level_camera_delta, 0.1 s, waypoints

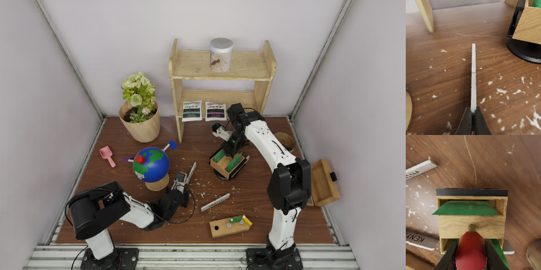R 114 729 511, -18 97 16, 69 1 73, 30. L -84 849 406, 31 45 84, 93 1 -36, 6. Camera 883, 0 77 64, 100 0 0

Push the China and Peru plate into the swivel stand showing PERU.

R500500500499499499484 L512477492500521500494
